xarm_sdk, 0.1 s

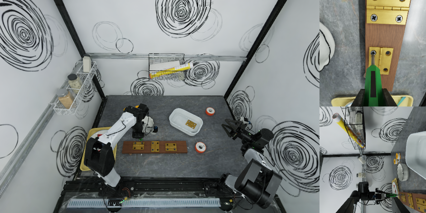R 298 -327 251, 71 71 0, -1 1 -100, 49. L 267 183 143, 1 -1 -100, -100 -6 -1, 21. Camera -122 74 900, 64 -2 -77, 0 -100 2
right.set_servo_cartesian([297.6, -327.4, 250.8, -90.0, 1.2, -45.0])
right.set_gripper_position(460)
left.set_servo_cartesian([267.1, 183.1, 143.1, -179.3, -0.4, -86.6])
left.set_gripper_position(198)

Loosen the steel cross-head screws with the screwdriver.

right.set_servo_cartesian([297.6, -327.3, 250.7, -90.0, 1.2, -45.1])
right.set_gripper_position(465)
left.set_servo_cartesian([267.1, 180.8, 142.1, -179.4, -0.4, -86.5])
left.set_gripper_position(0)
